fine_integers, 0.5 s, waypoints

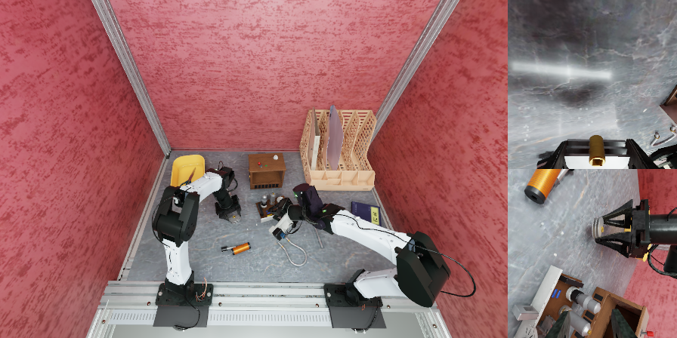R 262 -20 147, 30 70 -64, 36 54 76, 37. L 293 145 52, -21 -31 -93, 29 -92 24, 52. Camera -119 63 891, 63 -1 -77, 0 -100 1
26211,-1972,14737,7009,26559,12639,3657,29267,14455,5189,28049,3816,-3741,5171

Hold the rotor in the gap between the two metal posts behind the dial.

22749,1519,15921,6028,26968,11612,3664,28415,8275,10008,24061,7509,-6598,4782
